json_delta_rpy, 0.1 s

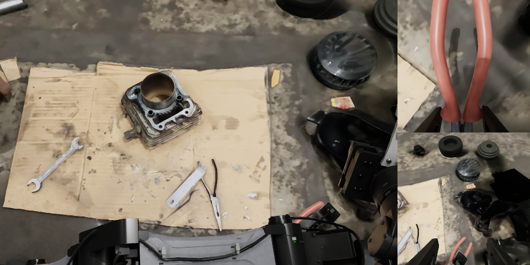R 331 -267 348, 74 4 -67, 6 -100 0, 61. L 219 -218 66, 25 -15 -96, -56 -83 -1, 50. Camera 66 -79 868, 39 12 -91, 29 -96 0

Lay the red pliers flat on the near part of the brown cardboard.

{"left": {"position": {"x": -0.4, "y": 12.6, "z": 1.5}, "grip": 0.09}}
